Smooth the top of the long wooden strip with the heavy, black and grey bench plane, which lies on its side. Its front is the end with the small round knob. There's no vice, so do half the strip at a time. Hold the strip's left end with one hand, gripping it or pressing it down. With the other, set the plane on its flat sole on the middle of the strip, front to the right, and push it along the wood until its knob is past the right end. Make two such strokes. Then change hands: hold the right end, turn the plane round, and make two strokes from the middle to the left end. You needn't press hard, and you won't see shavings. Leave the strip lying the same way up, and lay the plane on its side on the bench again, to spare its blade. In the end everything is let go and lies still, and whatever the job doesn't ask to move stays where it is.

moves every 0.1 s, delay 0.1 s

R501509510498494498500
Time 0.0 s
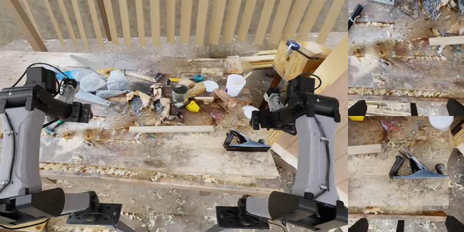C550 R589629347503589546600500494092 L411625356501586552600501496092

R501519520497489496500
R502531530493483494483
R501538535491480493483
R501546541489475492473
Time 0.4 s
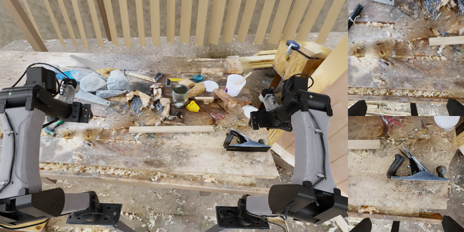C550 R590635352501592540600498504080 L411625356501586552600501496092

R501553545487472492481
R501558546485471491472
R502559546484470491481
R502551546486470491479
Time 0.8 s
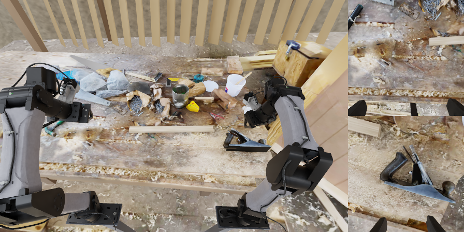C550 R590655365496598521595497530044 L411625356501586552600501496092

R503546545487471492488
R503543540487474493493
R502543535486476494500
R500530522489483495500
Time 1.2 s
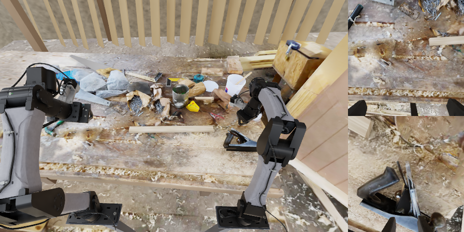C550 R592672382498600508584497554027 L411625356501586552600501496092

R498517509492490497500
R497504496493495499500
R498497493495497499500
R498499492495498500500
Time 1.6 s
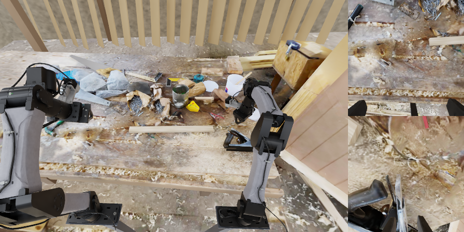C550 R593678389501600505578497562027 L411625356501586552600501496092

R498503489493498500500
R498503490493498500500
R498503490494498500500
R498503491495499500500
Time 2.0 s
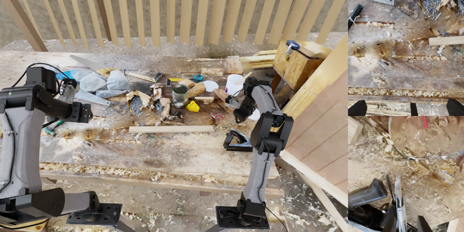C550 R593678388501600504578497563027 L411625356501586552600501496092

R498502493496499500500
R498502495497499500500
R499501498
hold
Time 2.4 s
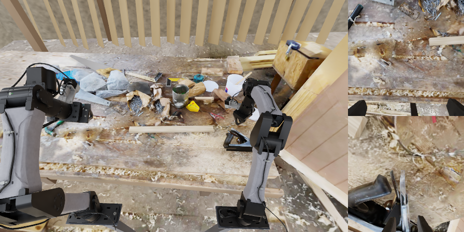C550 R592678386500600499577500564027 L411625356501586552600501496092

hold
hold
hold
hold
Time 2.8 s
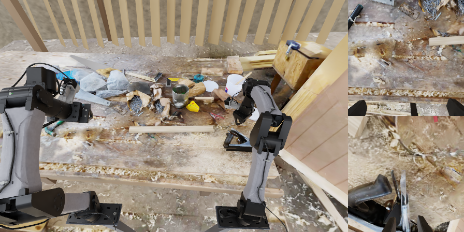C550 R592678386500600499577500564027 L411625356501586552600501496092

R500509503500504497500
R501519506498508494500
R499531506496508492500
R497540506494507490500
R500538505495506491500
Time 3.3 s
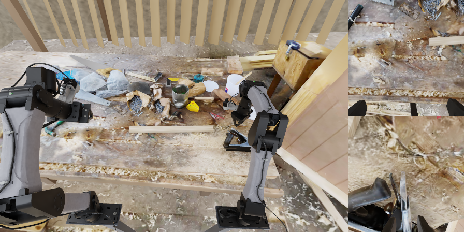C550 R591683387505600494578499562027 L411625356501586552600501496092

R502534502495505492500
R505529500496504494500
R506527499496503495500
R504521498497502496500
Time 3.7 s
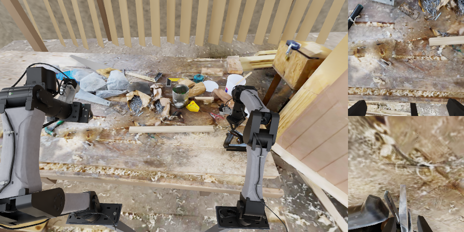C550 R591693387511599488579499561027 L411625356501586552600501496092

R502516497498502498500
R500509496498500499500
R499505494497499499500
R499505495497499499473
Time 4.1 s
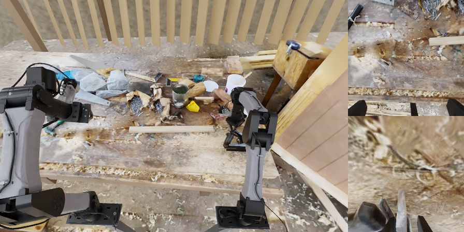C550 R592695387513598486579499561027 L411625356501586552600501496092

R499505495497499499473
R501505497498499499491
R502505497499500499493
R502505497499500499493
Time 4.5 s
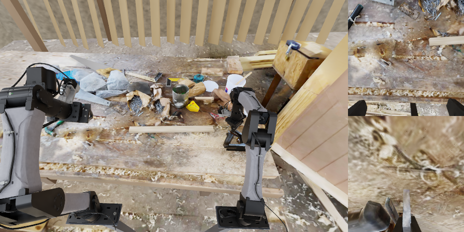C550 R591695386513598484578500562008 L411625356501586552600501496092

R502505497499500499493
R504494500507502498493
R505483503514503497493
R509475505525507497493
R513469506532511496493
R516465505537516495493
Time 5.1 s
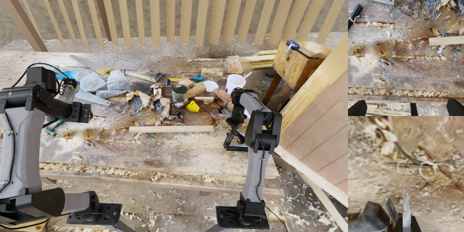C550 R591693385514599496578491562008 L411625356501586552600501496092

R520464506540520494492
R520464507542524493492
R520463508543526493492
R520463508545527491492
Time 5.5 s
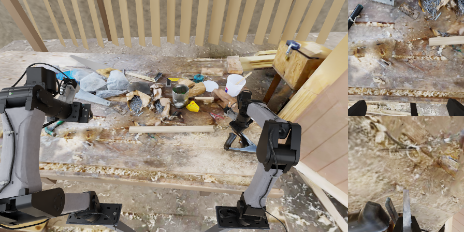C550 R593686379520595523583471548009 L411625356501586552600501496092

R521462510547529490492
R520461511548530489492
R519460512549531489492
R515459512551531488492
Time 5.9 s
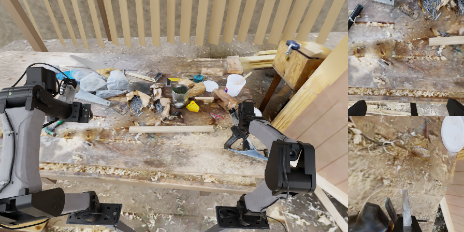C550 R595680374536582545584451522010 L411625356501586552600501496092

R512458510553530488491
R507464509551526489491
R503470507549523489490
R498472506545518490490
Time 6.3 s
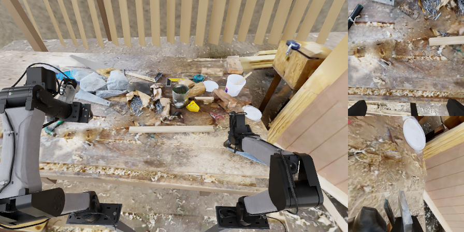C550 R595677370560556557573432490012 L411626356501586552600501496092

R494474504541512491490
R492479503535507494490
R489484502530502496490
R488490501524498498490
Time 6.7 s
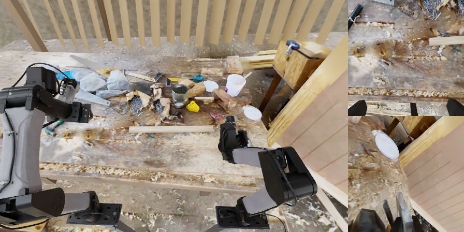C550 R594675368575527561557426463013 L411626356501586552600501496092

R488494500519496499490
R489500501513494501490
R490505502508493502490
R492505506504492504517
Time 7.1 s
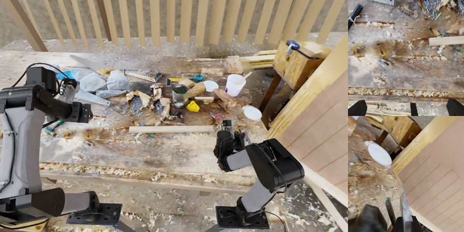C550 R591675366577514563552429453010 L411626356501586552600501496092

R494505508501492504519
R493501503500495504515
R492493496502500504500
R484483491505501504500
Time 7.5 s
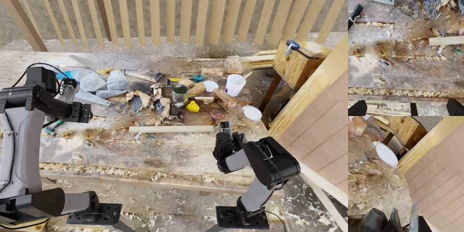C550 R589678366574517565554427458026 L411626356501586552600501496092

R476472488507501504500
R475470494509499505500
R479472501510498507500
R491479503509500506500
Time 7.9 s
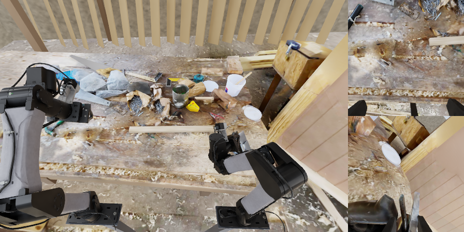C550 R582676364572518567554425462026 L411626356501586552600501496092

R496481503509501506500
R497481503510500506500
R497481504511500507500
R497481504511500507500
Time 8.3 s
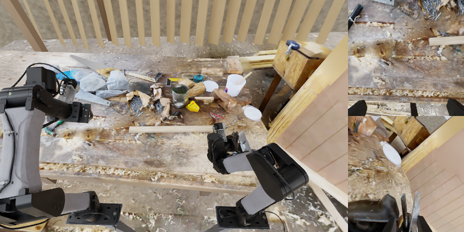C550 R581676363572518567554425462026 L411626356501586552600501496092

R497481504511500507500
R497482504510500506500
R497486504508500505500
R498491504505500503500
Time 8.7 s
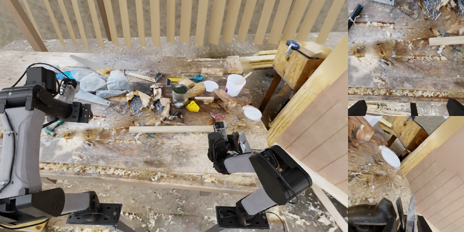C550 R581673363572517568556429458026 L411626356501586552600501496092

R499494503504500502500
R499497501
R500498501
hold
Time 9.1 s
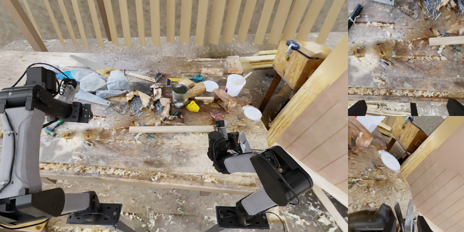C550 R580671364571515568558432455026 L411626356501586552600501496092

hold
hold
hold
R500502499
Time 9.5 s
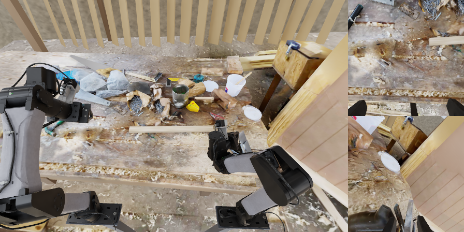C550 R580670364571515569558433454026 L411626356501586552600501496092

R500502499
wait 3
L505505509502508500500
L509510518503515500500
R498500497492494502500 L516521527505525499500
R496499494485488505500 L520527533506532499500
R495497489477479510500 L524535537506538499494
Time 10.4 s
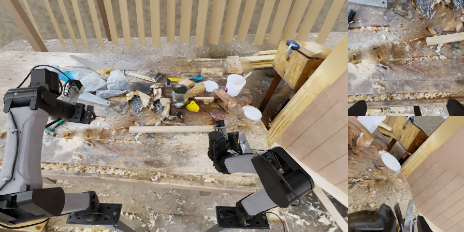C550 R580670364569517570559432458026 L414630359507586551599502484092

R495501485472473513500 L526536539507541499494
R496509481468467517512 L527537538508542498492
R494517477466461520512 L528538536508542497495
R494521478468459521520 L527535532507540498494
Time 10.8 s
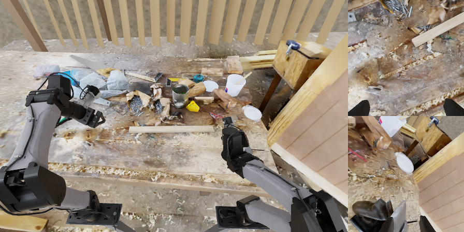C550 R582662361549537579576438482035 L419644368525585545587500450084

R492520480472458523514 L525533528506538498500
R492519481475458523520 L526535526505538498494
R492514482478457524514 L529537526504540497495
R495511483480458525521 L531538527503541496494
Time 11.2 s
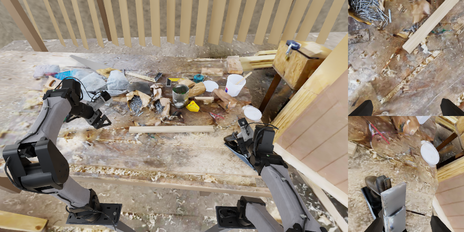C550 R591664355518562576588454516061 L424657376539585534566500425078

R497511483481459525514 L530535528504542495500
R498512482481462525512 L530532525504541494494
R499512480482466524506 L531532521502540493495
R498507483486472521500 L530532515500537493494
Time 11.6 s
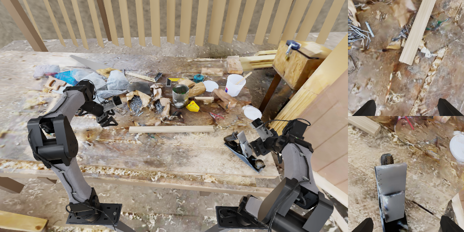C550 R600668352485578561585479548082 L429671387549585519533502406071

R499506485487479519500 L529531511497533493500
R495504490491487515500 L524520504496523493500
R495502494495494512500 L519510500495513494500
R491500495497497510500 L515501492495507494500
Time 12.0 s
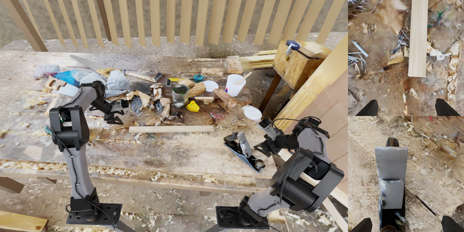C550 R606671351468582548577492564083 L434682396553584506506504400067

R491499496498499510500 L513497490494504494500
R490499496498499510500 L513499488494503494500
R490500496498499510500 L513500488493503494500
R490500496498500510500 L513501488493503494500
